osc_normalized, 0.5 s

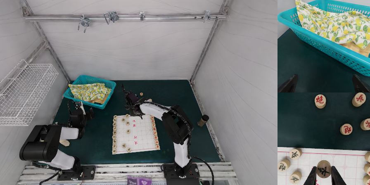R 360 -45 66, 39 7 -92, 12 -99 -2, 25. L 376 330 79, 88 21 -42, 24 -97 1, 93. Camera -127 -52 872, 64 -1 -77, -2 -100 0

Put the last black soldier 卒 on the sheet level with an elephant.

[-0.352, 0.120, -0.020, 0.029, 0.016, -0.124, 0.57, 0.000, 0.000, 0.000, 0.000, 0.000, 0.000, -1.00]
